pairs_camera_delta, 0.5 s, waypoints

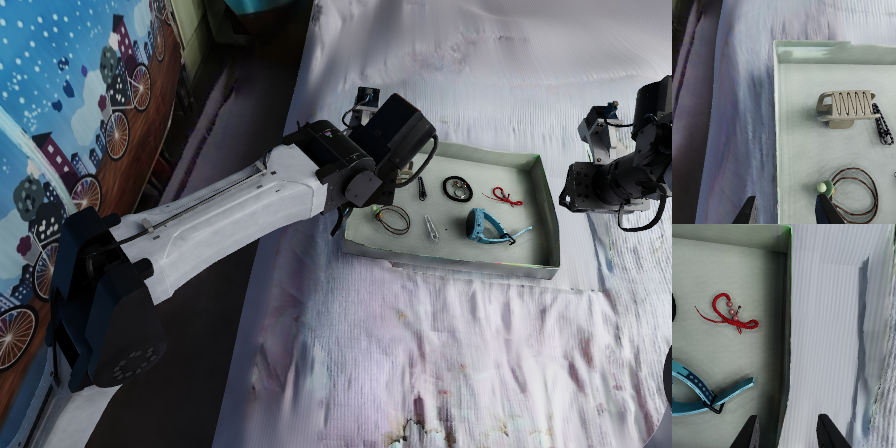R 367 -37 722, -4 16 99, 100 4 3, 36. L 32 -76 710, 3 -16 99, 99 14 -1, 35. Camera 698, 0 -54 -84

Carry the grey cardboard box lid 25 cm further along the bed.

R: position x=-3 y=+12 z=-43 rotation rx=-1.2 ry=-1.2 rz=+0.1 grip=+1 | L: position x=-10 y=+14 z=-45 rotation rx=-0.5 ry=-1.4 rz=-1.5 grip=+1
